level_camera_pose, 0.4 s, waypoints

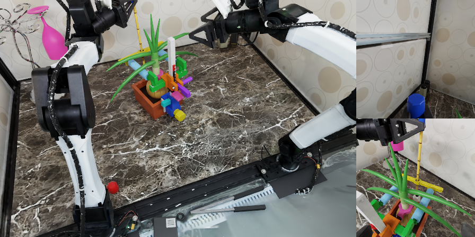R 62 381 650, -86 34 39, 41 0 91, 94. L -146 354 755, 65 -12 75, 75 -8 -66, 14. Camera 730, 0 78 62, 100 0 0
R516595412414534539541500591094 L464588439565488575575492434014

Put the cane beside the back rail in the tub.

R516595412414534539541500591095 L464587436565485575575495434000
